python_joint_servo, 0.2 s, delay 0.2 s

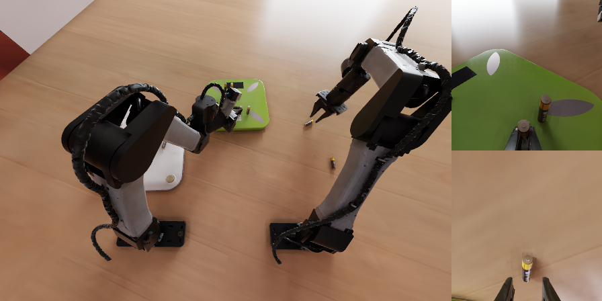R joints -19 142 123 -84 -10 37, 413 -340 34, -15 23 -96, -84 -54 0, 27. L joints -26 121 48 53 21 7, 426 -38 58, 64 -70 -32, -74 -68 1, 9. Camera 54 4 556, 38 1 -92, 2 -100 0
right.servo_j([-0.330, 2.472, 2.142, -1.459, -0.168, 0.651])
right.gripper.move(0.027)
left.servo_j([-0.445, 2.105, 0.829, 0.920, 0.370, 0.126])
left.gripper.move(0.009)

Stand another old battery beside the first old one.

right.servo_j([-0.329, 2.489, 2.094, -1.414, -0.185, 0.678])
right.gripper.move(0.028)
left.servo_j([-0.447, 2.110, 0.831, 0.937, 0.369, 0.116])
left.gripper.move(0.000)
